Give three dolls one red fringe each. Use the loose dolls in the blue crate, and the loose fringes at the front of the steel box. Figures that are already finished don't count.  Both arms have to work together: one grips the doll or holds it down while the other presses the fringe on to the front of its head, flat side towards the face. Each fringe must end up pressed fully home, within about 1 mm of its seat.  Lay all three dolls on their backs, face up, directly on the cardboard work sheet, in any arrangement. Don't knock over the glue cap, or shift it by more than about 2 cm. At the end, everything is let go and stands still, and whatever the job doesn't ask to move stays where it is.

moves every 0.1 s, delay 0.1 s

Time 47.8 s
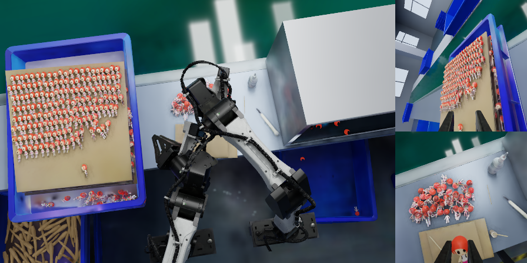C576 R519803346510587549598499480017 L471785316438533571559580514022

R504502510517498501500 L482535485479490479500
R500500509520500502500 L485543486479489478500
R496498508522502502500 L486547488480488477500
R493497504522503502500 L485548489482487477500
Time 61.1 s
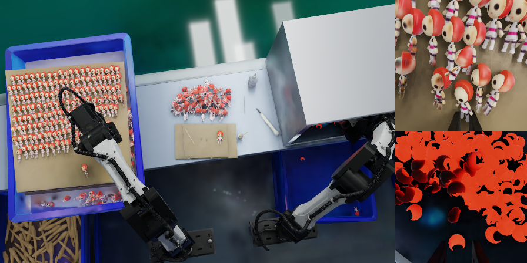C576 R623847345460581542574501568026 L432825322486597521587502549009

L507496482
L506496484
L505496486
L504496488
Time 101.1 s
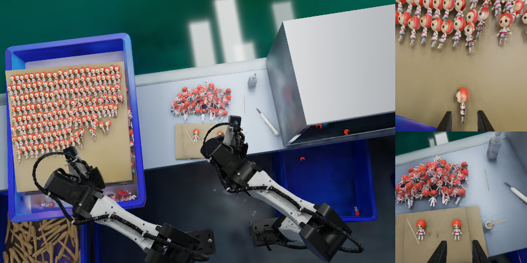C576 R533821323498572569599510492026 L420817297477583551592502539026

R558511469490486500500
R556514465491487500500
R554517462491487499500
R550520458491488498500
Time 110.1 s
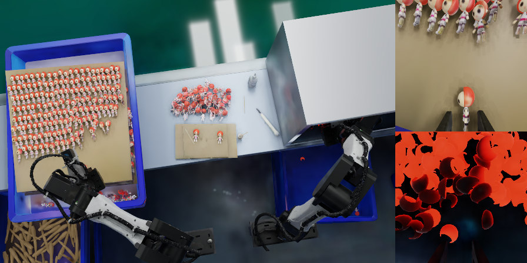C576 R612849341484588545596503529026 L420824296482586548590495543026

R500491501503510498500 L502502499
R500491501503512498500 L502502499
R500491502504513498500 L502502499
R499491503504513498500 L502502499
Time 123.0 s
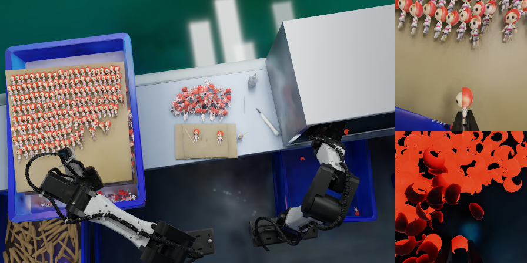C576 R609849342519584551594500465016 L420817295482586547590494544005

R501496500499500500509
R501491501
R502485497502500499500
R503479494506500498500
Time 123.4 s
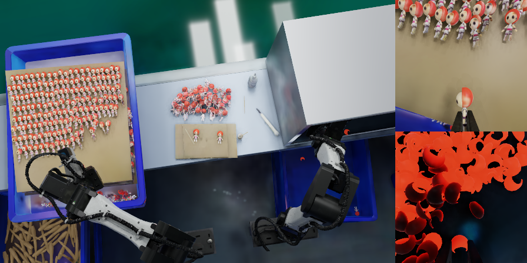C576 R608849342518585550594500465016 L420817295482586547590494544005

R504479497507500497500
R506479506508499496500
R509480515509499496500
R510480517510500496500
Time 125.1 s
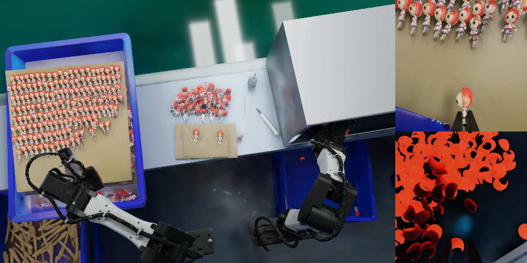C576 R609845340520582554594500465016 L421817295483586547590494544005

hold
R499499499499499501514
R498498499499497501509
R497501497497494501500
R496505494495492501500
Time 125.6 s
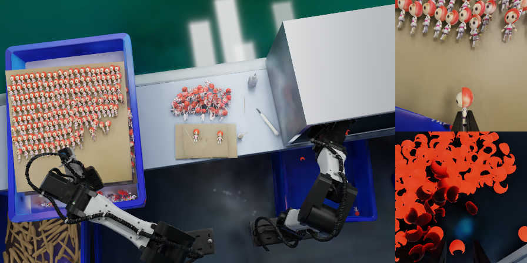C576 R609844341519581555594500466026 L421817295483586547590494544005

R495509492494491501500
R494513490493490502500
R494515490493493502500
R494516490493495503500
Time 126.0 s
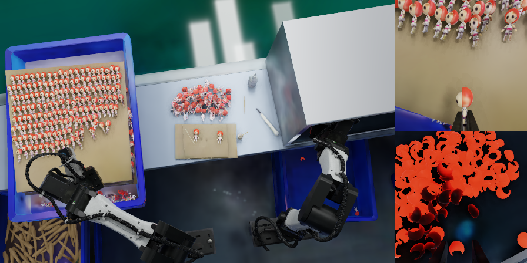C576 R609843342516581556596499473026 L421817295483586547590494544005

R494516491493497503500
R494516491493498503500
R495516491493499503500
R495516490493499503500
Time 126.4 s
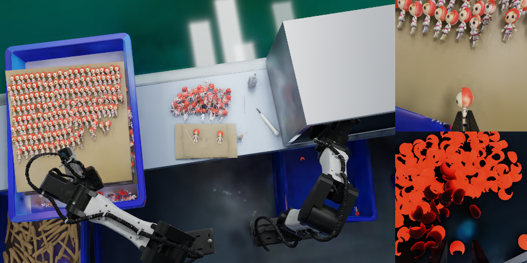C576 R609843342515581557597499475026 L421817295483586547590494544005

R495516490493499503500
R495516490493499503500
R496515491494499503500
R497510493495499502500
R499505496
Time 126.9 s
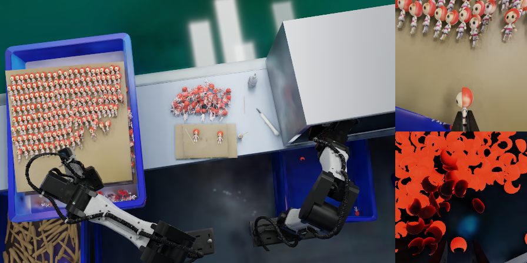C576 R608846340512584552597500476026 L421817295483586547590494544005

R500502498
hold
hold
hold
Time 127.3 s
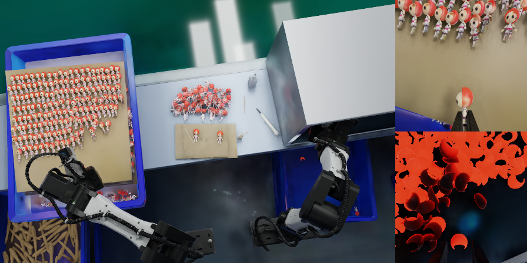C576 R608847339512585551597500477026 L421817295483586547590494544005

R500502501
R500505500499500500500
R500507501
R501507501498500500500
R501505502
R501503503500499499500
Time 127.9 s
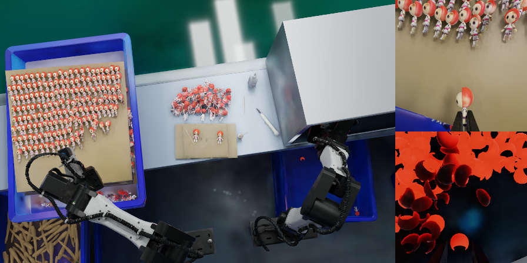C576 R608849339511586549597501477025 L421817295483586547590494544005

R501502501
R500502501
R500502501
R500502500
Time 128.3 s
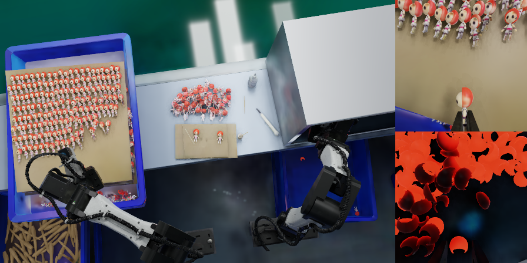C576 R608849339511586549597500478025 L421817295483586547590494544005

R500502500
R500502500
R500502500
R500502500
R500502499
R499502499
R499502498
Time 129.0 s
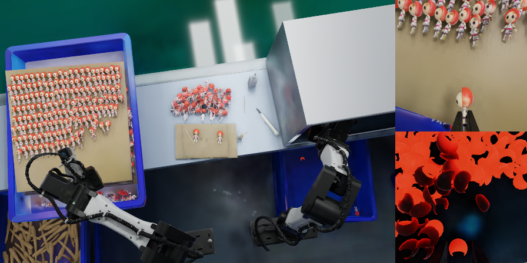C576 R608849340511586550598500478025 L421817295483586547590494544005

R499502498
R500502498
R499502497
R499502497
R499502497499500501495
R499502497499500501495
R498502497499500500495
R498502497499500500495
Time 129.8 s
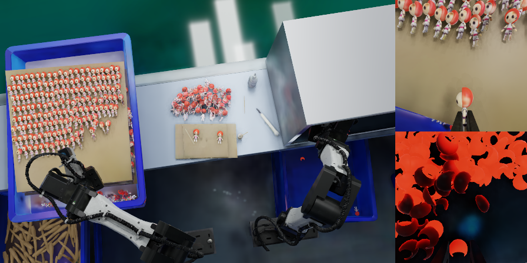C576 R608849340511586550598500478021 L421817295483586547590494544005

R499502497499500501495
R500502496498501501495
R499502497498501500495
R499502497498500500495
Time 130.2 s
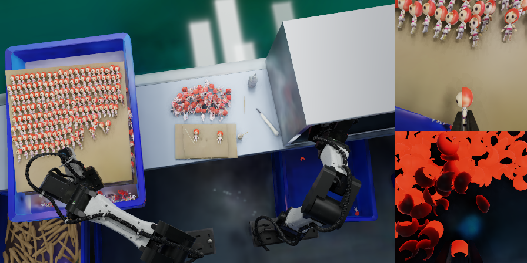C576 R608849340511586550598500478017 L421817295483586547590494544005

R499502497498500500509
R499502496
R499502497
R499502497
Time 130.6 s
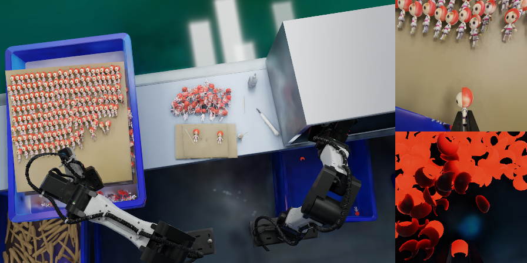C576 R608849340511586550598500478017 L421817295483586547590494544005

R499502497
R499501498
R500501498
R500501498
R500501498
R500501498
R500501498
R500501498
R500501498
R500501498
R499501498
R500496499
R500491500
R501485496502501500500
R502479493506501499500
R502480495507500499500
R504481502507500498500
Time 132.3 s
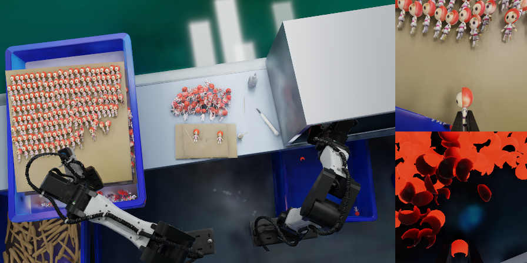C576 R607849336510588547597501477017 L421817295483586547590494544005

R506480511508499497500
R505481513508499497500
R505481513508499497500
R505481513508499497500
R505481513508499497500
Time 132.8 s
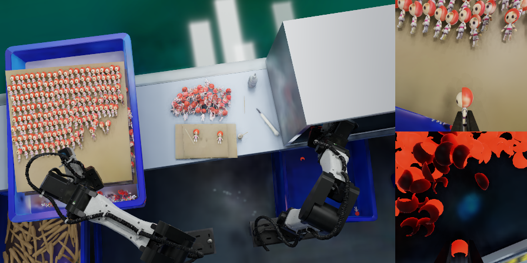C576 R607849335511588547597501477017 L421817295483586547590494544005

R505484512508499498500
R504488511506499498500
R504492510505499499500
R503493509504499499500
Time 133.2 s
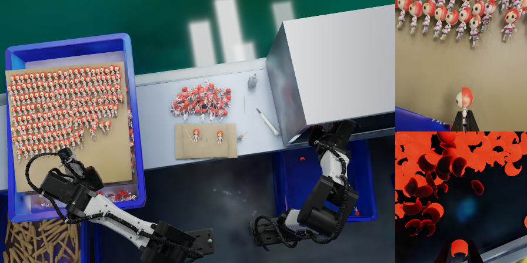C576 R608846335512586550597500477017 L421817295483586547590494544005

R502494509504500499500
R502495507503500499500
R502496505
R501498503
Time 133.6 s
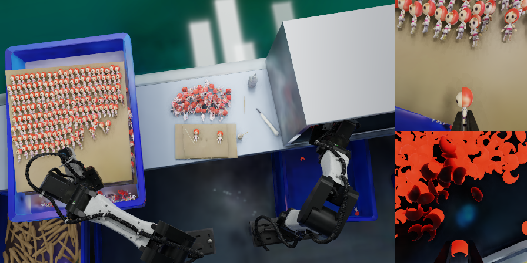C576 R608845337512584552597500478017 L421817295483586547590494544005

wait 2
R499502499
R499501499
R499501499
R499502499
R499502499
R500501499
R500501499
hold
R501499486502500500500 L511498503500503506497
R504497473504500500500 L523496507499506511497
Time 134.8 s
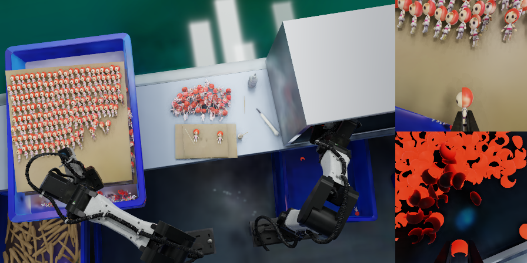C576 R608844338512584554597500478017 L421817295483586547590494544005

R498486458505500500500 L535493511499508518497
R490477452505499499500 L535488515500509524497
R475469453503498500500 L531488515500508527497
R464471450498498503500 L527488514500506527497
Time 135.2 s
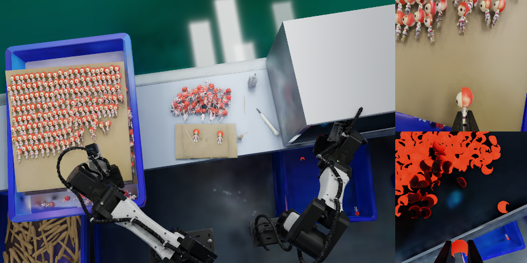C576 R609834327517576562597499475017 L438815299476583551595510530005

R454478448493500506500 L523488514501505528497
R448485446489502509500 L522487514501504528497
R444487448486504510500 L519486514502503528497
R449483450485508509500 L517484514503502528497
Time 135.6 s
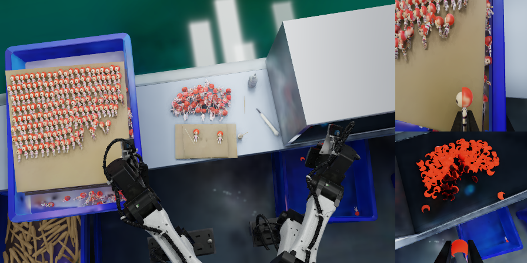C576 R595820316514574566598501479017 L453814303465576555594532514005

R455477455486511507500 L516484513504501528497
R461476457486514505500 L516484513504501527497
R468478462486516504500 L515485513505500527497
R475477467487518501500 L514486513506500527497
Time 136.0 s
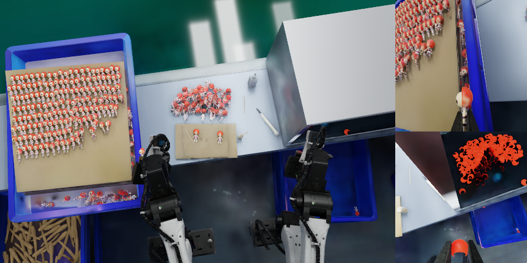C576 R575806308506577563598507482017 L465813307457567561585553501005

R479480477487520499500 L516488513508499527497
R478482487488521497500 L518487514509500527497
R475486500490522495500 L520488516511500528497
R472488510493522493500 L522490517511500528497
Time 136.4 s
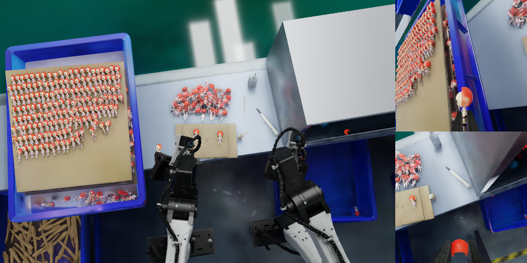C576 R559797305505583555597509477017 L476814311451554568569572493005

R471492521495520493500 L523495518511500528497
R470495528497518493500 L524497518511500527497
R469499533498515494500 L523496517512501526497
R467499535499512495500 L524493516513502525497
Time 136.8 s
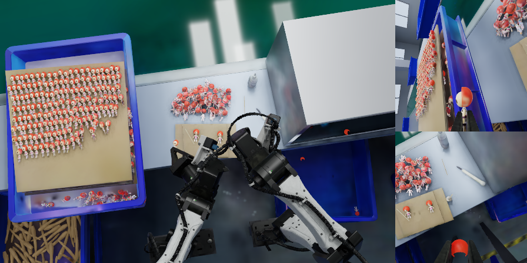C576 R545795314513586549594506465017 L486819315448542574550586486005

R466505534499510495500 L523489518513503523497
R466510532498508494500 L523487519512503521497
R466515525498507494500 L521483521511502518497
R467518521499506494500 L521482521511502516497
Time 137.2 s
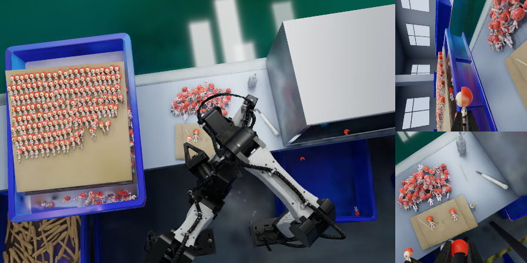C576 R529795326514587546591507459017 L495822320449527581526595484005

R471520515499505494500 L519481521510501514497
R474521512499505494500 L517481521510501512497
R479520509499505493500 L515481519510500510497
R482519508500505493500 L514480519510500508497
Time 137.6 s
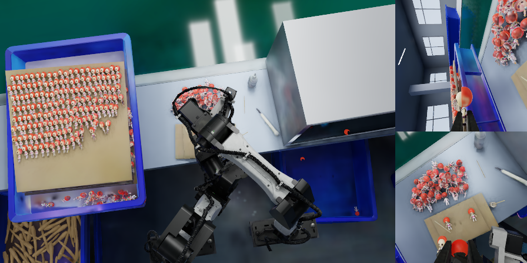C576 R515801332514589544590507456017 L501822327451516586507599485005

R488517505500505493500 L513480518510500505497
R492516504500504493500 L511481516510499504497
R498513503500504493500 L508485512509499502497
R500512503500503492500 L506488510507499501497
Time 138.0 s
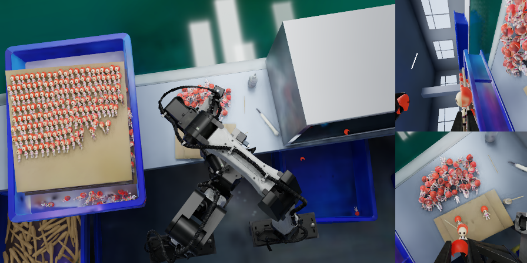C576 R508804334514589544589509454017 L505820332453509588499599489005

R504510501500503492500 L504489506506499500497
R506509500500502491500 L503490505506498499497
R508509499500502491500 L502494505505498498497
R509509500500502491500 L502496504504498498497
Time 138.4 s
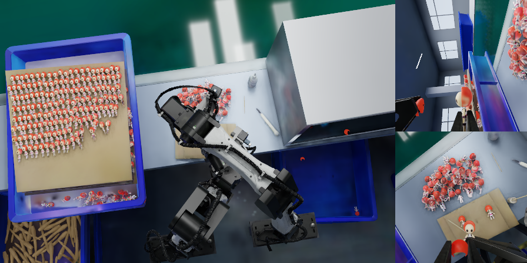C576 R507804335514589544588510454017 L505818333453506588497600491005

R509509500499502491500 L502496504504498498497
R509509500499501491500 L502496504504498498497
R509508499499501491500 L501496503503498498497
R509505497499501493500 L499497500502498499497
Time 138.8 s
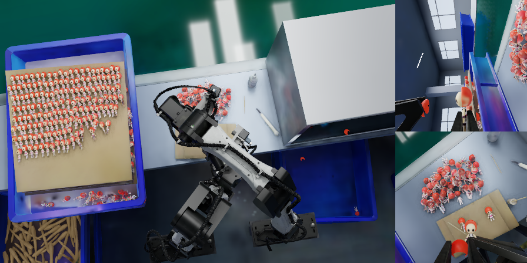C576 R507805335517588544588507453017 L506818334453505588498600493005

R507502497499500496500 L498498499
R505501498 L498499499
R503501499
R502501499
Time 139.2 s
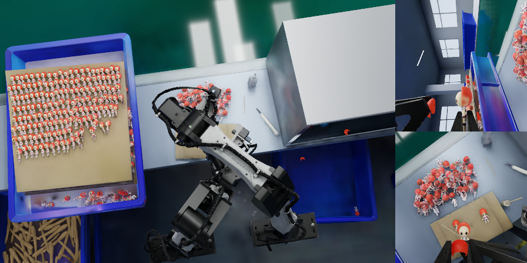C576 R508806335521587544588503452017 L506817334452504587499600495005

R502501499
R502501499
R502501499
hold
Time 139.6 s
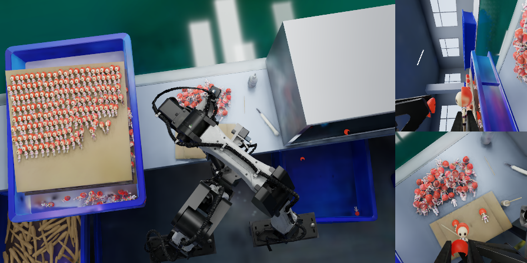C576 R509806335521588544588503452017 L506817334451504587499600495005

hold
hold
R499498500
R499498500
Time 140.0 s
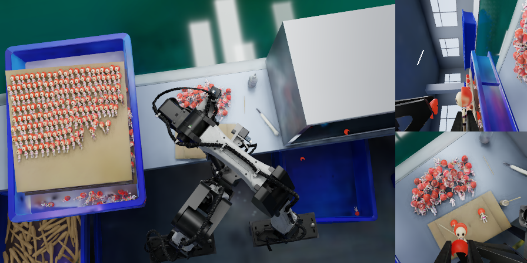C576 R509807334522588543588502453017 L506817334451504587499600495005

R499497500
R499498500 L499499498
R499498500 L498497497
R499498499 L497495495
R500498499500500500500 L496493494
R500498499 L496491493
R500498500 L495491493
R500497500 L495494492
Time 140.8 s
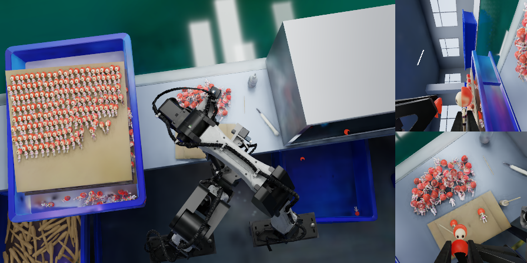C576 R509807334522588543588501453017 L505815333451504587499600495005

R500497500 L495497492
R500498500 L495499493
R500498500 L496499494
R500497500 L496499494
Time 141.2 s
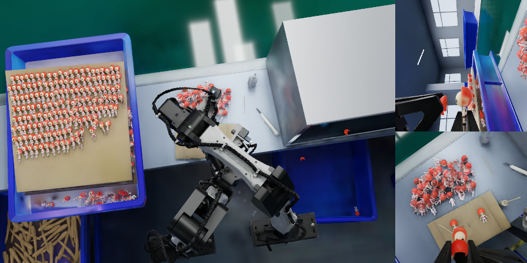C576 R509807334522588543588501453017 L505814333451504587499600495005

R500498500 L496499494
R500498500 L496498494
L497498495
L499499497
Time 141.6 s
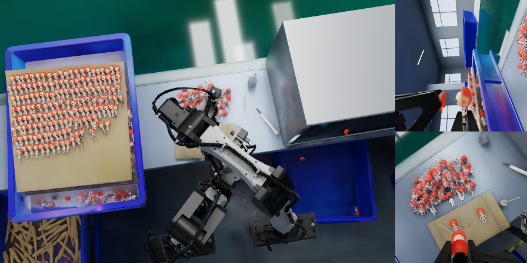C576 R509807334522588543588501453017 L504814332451504587499600495005

hold
hold
hold
hold
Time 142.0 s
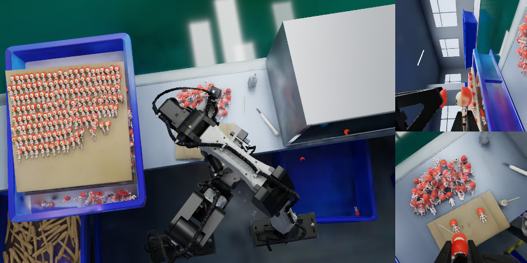C576 R509807334522588543588501453017 L504814332452504587499600495005

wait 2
R500499501 L499498500
L500497500
L500495500
L500495500
L500495501
L500495501
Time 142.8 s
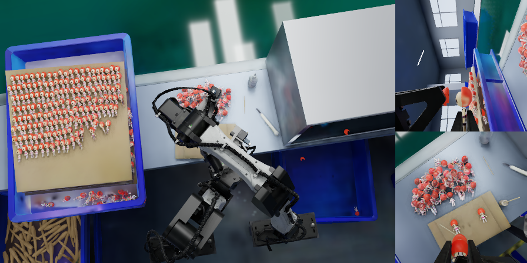C576 R509806334522588543588502453017 L504813331452504587499600495005

L500494501
L501493502
L501493502
L501493503
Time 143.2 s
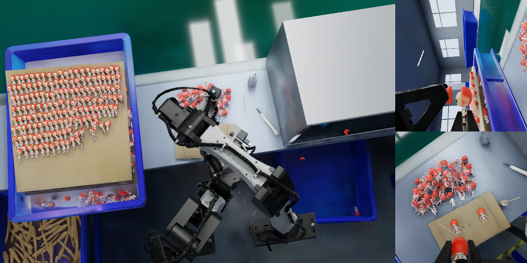C576 R509806334522588543588502453017 L504812331451505587498600493005

L501491503
L502490503
L502489503503500498497
L502489504503500498497
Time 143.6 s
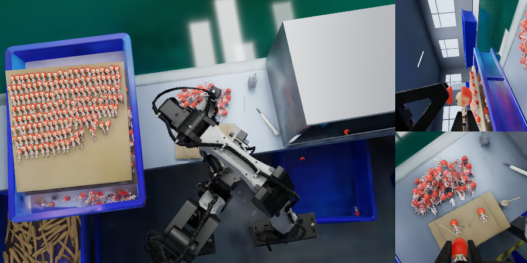C576 R509806334522588543588502453017 L504812331451505587497600492005

L502490504503500498497
L502491504
L502492504
L502493504
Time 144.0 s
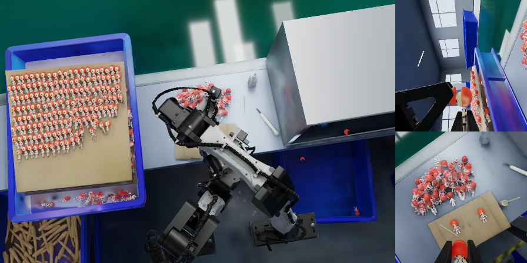C576 R509806334522588543588502453016 L504811331452505587498600493005

L502493504
L502493504
L502493504
L501495503
L501497502
L500498501
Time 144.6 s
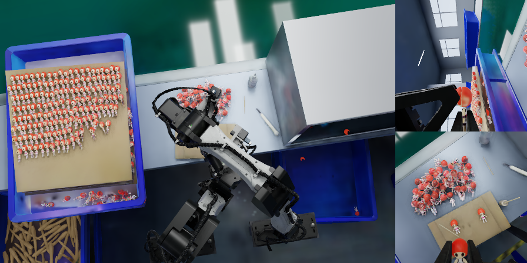C576 R509806334522588543588502453016 L504810331451504587498600494005

L500498501
L500498501
L501498501
L501498501
L501498501
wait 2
R499501500500500500490
L500498500
R499501500500500500494 L500497500
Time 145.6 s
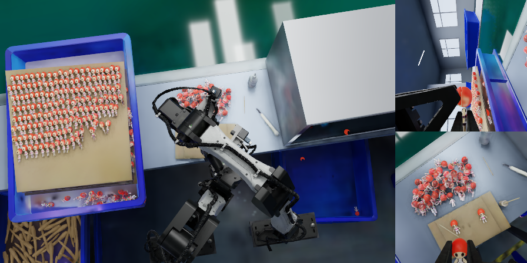C576 R509806334522587543588502453016 L504809331451504587498600494005

R499501500500500500494 L500497500
R499501500500500500493 L500497500
L500497500
R500501500500500500514 L500497500
